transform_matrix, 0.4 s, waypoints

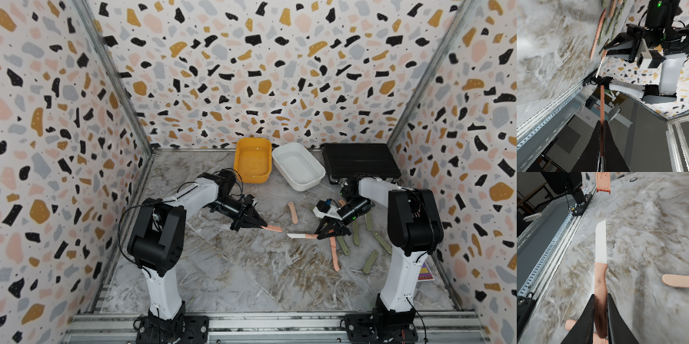R 262 -155 85, -37 75 -55, 92 21 -33, 16. L 254 41 171, -35 -88 -31, 38 -43 82, 5. Camera -126 67 871, 65 -1 -76, -1 -100 1
right matrix: 0.130 0.921 -0.367 0.262 0.624 0.212 0.752 -0.155 0.771 -0.327 -0.547 0.085; gripper: 0.016
left matrix: 0.855 0.380 -0.353 0.254 -0.172 -0.434 -0.884 0.041 -0.490 0.817 -0.305 0.171; gripper: 0.005

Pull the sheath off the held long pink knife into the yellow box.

right matrix: 0.122 0.962 -0.243 0.289 0.648 0.108 0.754 -0.152 0.751 -0.250 -0.611 0.105; gripper: 0.000
left matrix: 0.985 0.034 -0.167 0.325 -0.136 -0.427 -0.894 0.044 -0.101 0.904 -0.416 0.165; gripper: 0.000
